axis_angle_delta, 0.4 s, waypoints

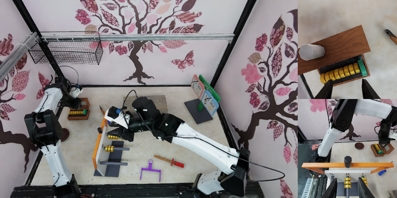R 178 89 342, 6 92 -39, 100 -7 0, 34. L 484 395 104, 29 -6 -95, -32 -95 -4, 47. Camera -124 -51 889, 64 -2 -77, -2 -100 0

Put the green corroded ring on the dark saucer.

right position: 0.0 0.0 0.0; gripper: 3.4
left position: 0.4 -1.2 2.2; rotation: 0.23 -0.07 -0.97 23.1; gripper: 4.7
